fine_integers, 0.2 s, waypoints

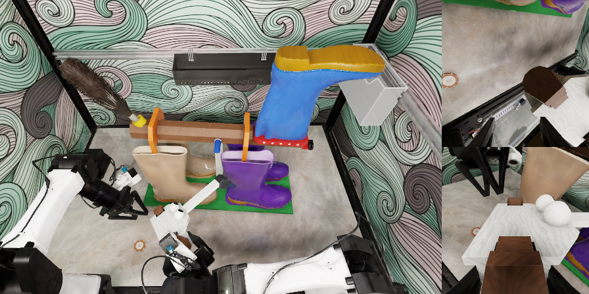R 102 61 213, 77 48 -42, 60 -77 23, 67. L 195 193 201, -11 -62 -78, -4 -78 63, 49. Camera -127 -56 888, 64 1 -77, 0 -100 -1
10190,6065,21293,-23158,-9904,-15968,6684,19482,19350,20144,24613,-1029,-1222,4928

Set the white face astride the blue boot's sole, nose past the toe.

13440,4507,26108,-23721,-9153,-17644,2624,19475,19358,20123,24620,-1049,-1227,4978
